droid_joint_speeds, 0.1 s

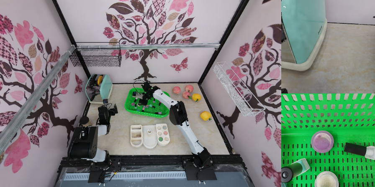R joints 33 152 140 -54 -21 -40, 469 74 49, 12 51 -85, 98 -21 1, 42. L joints 0 86 22 44 -4 -1, 392 323 118, 94 9 -32, 10 -100 0, 94. Camera -132 65 887, 64 0 -76, -1 -100 -1

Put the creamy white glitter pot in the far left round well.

[0.00, 0.00, -0.12, 0.10, 0.00, 0.00, 0.55, 0.00, 0.00, 0.00, 0.00, 0.00, 0.00, 0.00]
